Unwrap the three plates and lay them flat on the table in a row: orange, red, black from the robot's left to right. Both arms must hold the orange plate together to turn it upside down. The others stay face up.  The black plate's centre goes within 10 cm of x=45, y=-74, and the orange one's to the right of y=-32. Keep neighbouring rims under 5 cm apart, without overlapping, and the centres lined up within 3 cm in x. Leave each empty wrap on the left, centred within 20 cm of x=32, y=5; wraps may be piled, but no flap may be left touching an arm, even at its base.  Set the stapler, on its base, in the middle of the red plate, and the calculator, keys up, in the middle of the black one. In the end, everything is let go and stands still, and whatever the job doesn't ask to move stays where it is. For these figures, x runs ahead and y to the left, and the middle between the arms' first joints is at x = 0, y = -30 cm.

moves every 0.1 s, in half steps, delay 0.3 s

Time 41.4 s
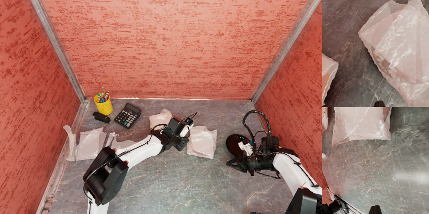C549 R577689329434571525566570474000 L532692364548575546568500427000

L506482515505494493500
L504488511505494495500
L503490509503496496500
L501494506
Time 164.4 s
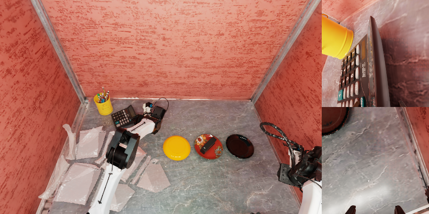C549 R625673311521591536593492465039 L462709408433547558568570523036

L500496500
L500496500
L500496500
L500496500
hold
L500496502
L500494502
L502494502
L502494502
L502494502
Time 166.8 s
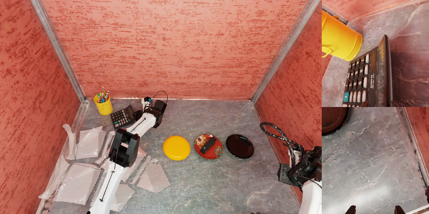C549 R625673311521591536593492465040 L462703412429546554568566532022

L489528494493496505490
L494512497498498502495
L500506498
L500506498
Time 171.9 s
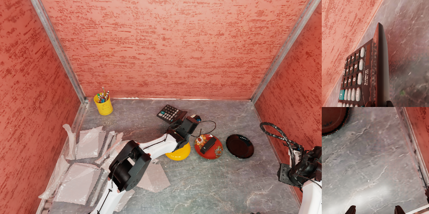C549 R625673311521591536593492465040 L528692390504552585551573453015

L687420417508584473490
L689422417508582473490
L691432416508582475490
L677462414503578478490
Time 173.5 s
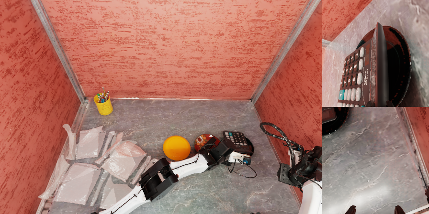C549 R625673311521591536593492465040 L597703353574551543493570429015

L530480476496518485490
L528480478496516485490
L523480481496514487490
L516480486498512490490
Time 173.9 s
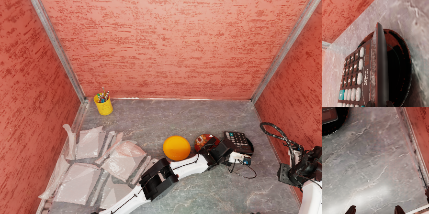C549 R625673311521591536593492465040 L598703353576550542493570429015

L511480492499508492490
L509480497499502494490
L506480501
L503484505
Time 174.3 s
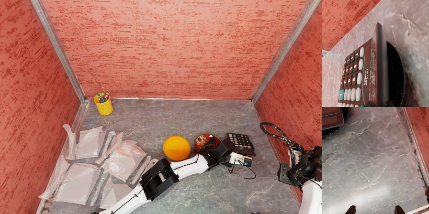C549 R625673311521591536593492465040 L600703350579549536490569428015

L501490506
L499494506
L499494504
hold
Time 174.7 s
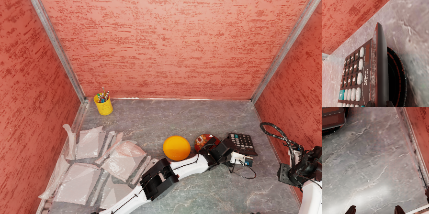C549 R625673311521591536593492465040 L601702350581547535491569428015

hold
L497500504
hold
hold
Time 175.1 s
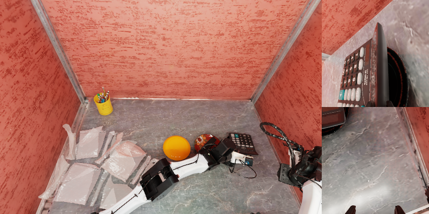C549 R625673311521591536593492465040 L601701350581547535492569428015

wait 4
L498506500
L496514501
L496520501
L496524499
L496526501500502502530
L494528499500502502530
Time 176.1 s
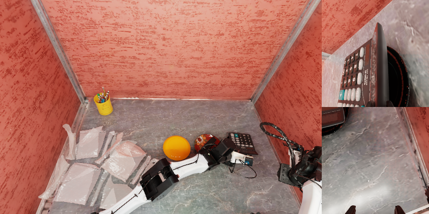C549 R625673311521591536593492465040 L601701351581546536492569428015

L492532499499500504524
L490540498497500508500
L486548496496500512500
L486550496494500511500
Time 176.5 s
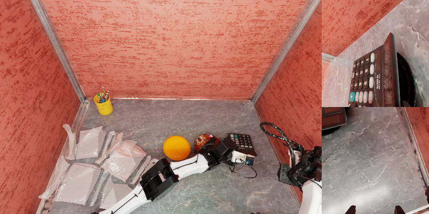C549 R625673311521591536593492465040 L602698351583542537495571430043

L486548496494500511500
L476526484497500510500
L468504473497500508500
L461476464
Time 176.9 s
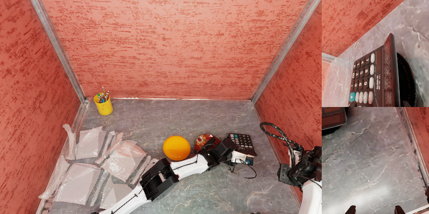C549 R625673311521591536593492465040 L602699351583543537495571430043

L470418461
L462384468503500492500
L458374469503502490500
L449360474504500488500
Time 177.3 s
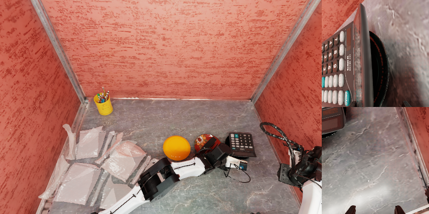C549 R625673311521591536593492465040 L595708348579550536490568427044

L444350481504500488500
L430352497500494490500
L415360513495490491500
L393380536489482494500
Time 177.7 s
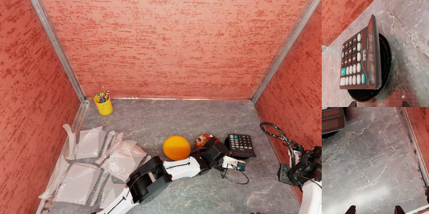C549 R625673311521591536593492465040 L587697343578551536489568427044

L379396550484478498500
L375408550480476499500
L376412544478476501500
L377412536476478500500
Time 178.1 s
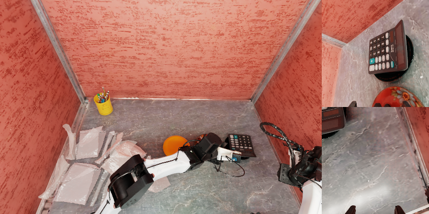C549 R625673311521591536593492465040 L575677347578547541497568427044

L378414534476478500500
L415436515480486499500
L456452499486494498500
L488464484492502497500
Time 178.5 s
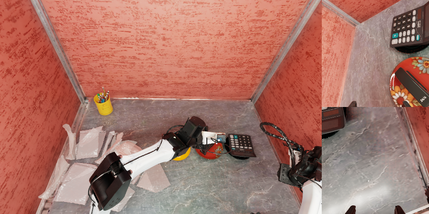C549 R625673311521591536593492465040 L555665357571551549509562422044

L499468478495504495500
L503462480497504493500
L503460482499504492500
L504458484501504492500
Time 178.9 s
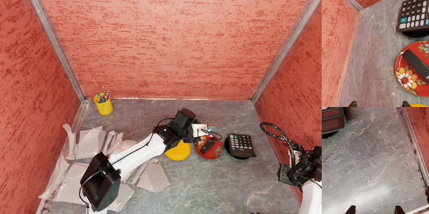C549 R625673311521591536593492465040 L546663361567555550513558419044

L503460490503502492500
L503472496
L500492500
L500508502
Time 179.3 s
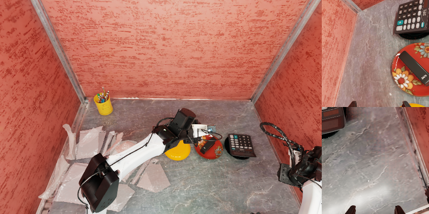C549 R625673311521591536593492465040 L547661359568555548513556418044

L500512502
L500510502
L500510502
L500510502
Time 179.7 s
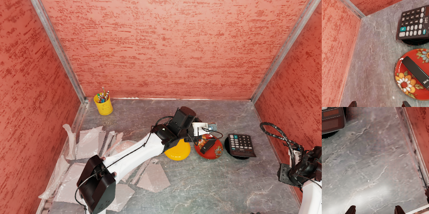C549 R625673311521591536593492465040 L547657359570553549514557419044

L500510502
L500510502
L500510502
L500510502
L500510502
L500510502
L500510502
L500510502
L500508502
L500508502
L500508502
L500508502
L500506502
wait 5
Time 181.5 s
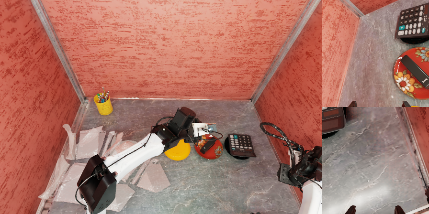C549 R625673311521591536593492465040 L547658359569553549513557419044

hold
hold
hold
hold
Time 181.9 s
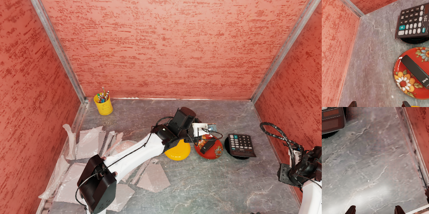C549 R625673311521591536593492465040 L547658359569553549514557419044

hold
hold
hold
hold
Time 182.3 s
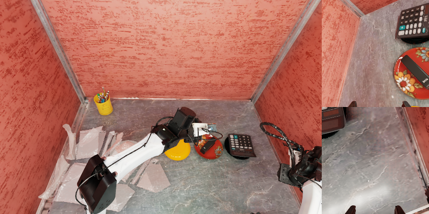C549 R625673311521591536593492465040 L547658359569553549514557419044

hold
hold
hold
hold
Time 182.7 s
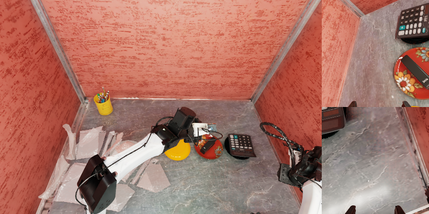C549 R625673311521591536593492465040 L547658359569553549514557419044

done
